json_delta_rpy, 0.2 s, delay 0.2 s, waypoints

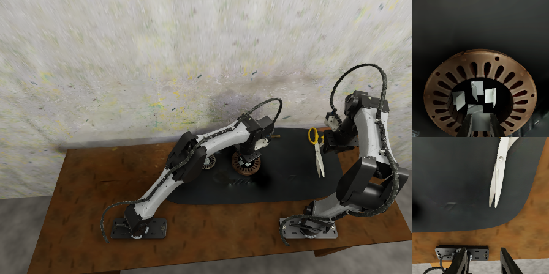R 230 -390 177, 0 1 -100, 0 -100 -1, 37. L 272 -105 41, 4 -8 -100, -85 -53 1, 20. Camera -200 49 929, 55 1 -84, 0 -100 -2

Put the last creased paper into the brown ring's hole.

{"right": {"position": {"x": -0.5, "y": 0.2, "z": 0.4}, "rotation": {"roll": -0.5, "pitch": 0.4, "yaw": -0.7}, "grip": 0.41}, "left": {"position": {"x": 1.3, "y": 0.2, "z": -0.7}, "rotation": {"roll": -0.1, "pitch": -0.8, "yaw": 0.1}, "grip": 0.20}}
